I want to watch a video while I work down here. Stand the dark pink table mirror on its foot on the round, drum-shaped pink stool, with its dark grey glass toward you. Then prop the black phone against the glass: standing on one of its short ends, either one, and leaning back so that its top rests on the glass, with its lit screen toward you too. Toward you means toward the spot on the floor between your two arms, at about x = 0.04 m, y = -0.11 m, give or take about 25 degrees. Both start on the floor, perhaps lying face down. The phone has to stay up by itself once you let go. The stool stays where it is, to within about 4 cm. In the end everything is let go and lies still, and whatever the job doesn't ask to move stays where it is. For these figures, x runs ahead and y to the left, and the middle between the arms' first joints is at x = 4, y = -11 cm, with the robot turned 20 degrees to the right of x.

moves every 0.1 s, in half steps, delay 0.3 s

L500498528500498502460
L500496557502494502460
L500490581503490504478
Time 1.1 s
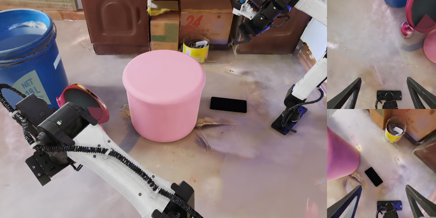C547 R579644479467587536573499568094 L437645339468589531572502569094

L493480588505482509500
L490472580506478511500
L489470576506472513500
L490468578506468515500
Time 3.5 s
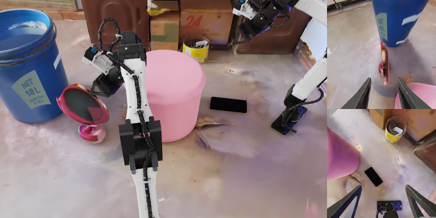C547 R579644479467587536573499568094 L444649413423561521532509594053

L479500509506494511500
L481504505501494510500
L480502501501496508500
L478496499501496508500
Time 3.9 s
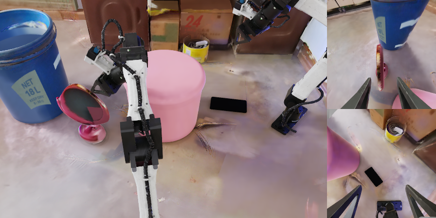C547 R579644479467587536573499568094 L443651417421557521530507595053

L473500498499496508500
L475492494499496508500
L479492493499496506500
L485488492499496506500
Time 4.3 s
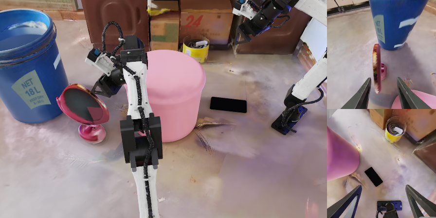C547 R579644479467587536573499568094 L442653418420557521530507595053

L487488492499496506500
L487488492499496506500
L487488492499496506500
L487488492499496506500
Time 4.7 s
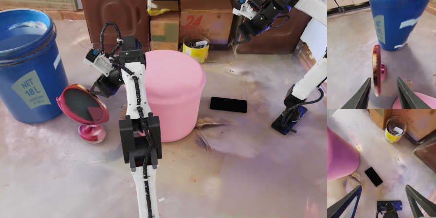C547 R579644479467587536573499568094 L441654418420557521530507595053

L489490494499496506500
L493490495
L498492498
L500494500
hold
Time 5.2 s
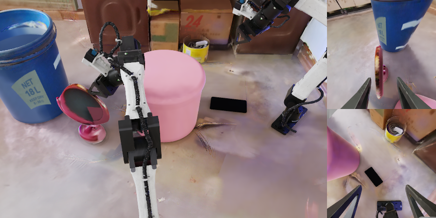C547 R579644479467587536573499568094 L440653417419555519528509596053

hold
hold
L502504500
L502504500
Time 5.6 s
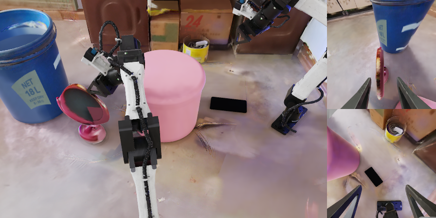C547 R579644479467587536573499568094 L439652417418554519528508596053

L502504500
L502504500
L502504500
L502504500
L478510499
L455518499
L442526503
L442526507
L456516515506504497500
L475514520508506497500
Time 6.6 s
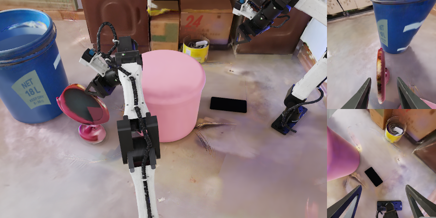C547 R579644479467587536573499568094 L434655416417554516526512596053

L483516521506508497500
L485524518503506495500
L484522517503506495500
L484520517505506495500
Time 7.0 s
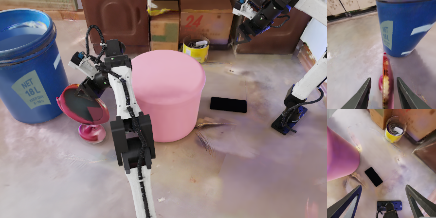C547 R579644479467587536573499568094 L428656417416552516525511596053

L488522516503506493500
L490526516503506493500
L491524518503506493500
L489526518503504495500
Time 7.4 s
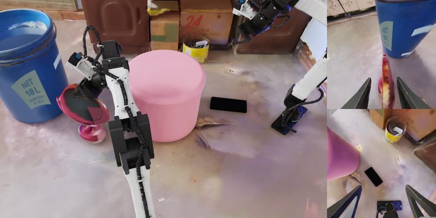C547 R579644479467587536573499568094 L425657417416552516525511596053

L492526515501504494500
L496528517501504494500
L498528516501504494500
L500524516501506494500
